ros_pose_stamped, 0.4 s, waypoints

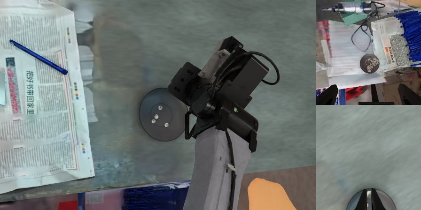R 525 -473 79, 46 -19 -87, -39 -92 0, 8. L 276 295 309, 45 0 -90, 0 -100 0, 92. Camera 333 -144 715, 19 -38 -91, 10 -91 40
right_pose: {position: {x: 0.5247, y: -0.4726, z: 0.0794}, orientation: {x: 0.948, y: -0.193, z: 0.250, w: 0.050}}
right_gripper: {position: 0.0081}
left_pose: {position: {x: 0.2764, y: 0.2952, z: 0.3087}, orientation: {x: -0.974, y: -0.002, z: -0.229, w: 0.001}}
left_gripper: {position: 0.0920}

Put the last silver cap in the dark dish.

right_pose: {position: {x: 0.4627, y: -0.4605, z: 0.0413}, orientation: {x: 0.967, y: -0.194, z: 0.161, w: 0.030}}
right_gripper: {position: 0.0000}
left_pose: {position: {x: 0.2763, y: 0.2951, z: 0.3089}, orientation: {x: -0.973, y: -0.002, z: -0.229, w: 0.000}}
